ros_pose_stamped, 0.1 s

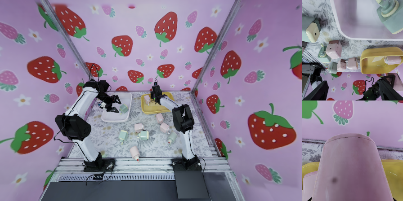R 585 -106 147, 83 6 -55, 8 -100 1, 56. L 360 198 221, -1 -49 -87, 100 -1 -1, 80. Camera -53 -57 801, 64 0 -77, -1 -100 0
right_pose: {position: {x: 0.5850, y: -0.1062, z: 0.1470}, orientation: {x: -0.880, y: -0.037, z: -0.474, w: 0.013}}
right_gripper: {position: 0.0559}
left_pose: {position: {x: 0.3598, y: 0.1977, z: 0.2212}, orientation: {x: 0.686, y: 0.682, z: -0.183, w: 0.174}}
left_gripper: {position: 0.0798}

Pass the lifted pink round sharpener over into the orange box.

right_pose: {position: {x: 0.5850, y: -0.1044, z: 0.1490}, orientation: {x: -0.879, y: -0.037, z: -0.475, w: 0.017}}
right_gripper: {position: 0.0151}
left_pose: {position: {x: 0.3587, y: 0.1978, z: 0.2239}, orientation: {x: 0.688, y: 0.680, z: -0.181, w: 0.177}}
left_gripper: {position: 0.0805}
